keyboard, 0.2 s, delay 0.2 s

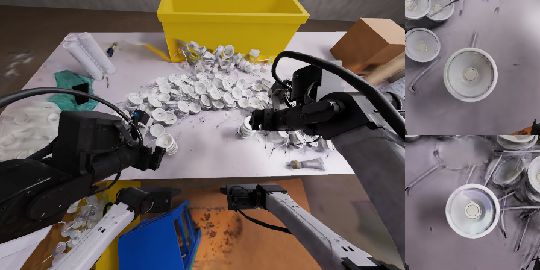R 229 357 215, 0 89 46, 100 0 0, 91. L -169 361 120, 17 84 51, 95 0 -31, 91. Camera 557, 1 91 41, 100 -1 0

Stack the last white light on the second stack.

esc
